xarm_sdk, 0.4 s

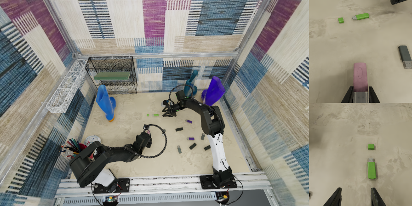R 457 -24 72, -1 83 -56, 100 0 -2, 39. L 285 103 54, 76 -25 -60, -31 -95 1, 19. Camera -120 53 896, 64 -1 -77, -3 -100 -1
right.set_servo_cartesian([456.7, -24.2, 72.4, -177.7, -56.2, 88.2])
right.set_gripper_position(361)
left.set_servo_cartesian([284.7, 102.7, 54.5, 179.4, -53.2, -17.4])
left.set_gripper_position(172)

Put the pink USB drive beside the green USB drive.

right.set_servo_cartesian([456.9, -24.2, 72.2, -177.7, -56.2, 88.2])
right.set_gripper_position(364)
left.set_servo_cartesian([338.5, 92.8, 70.7, 179.6, -55.7, -40.6])
left.set_gripper_position(48)
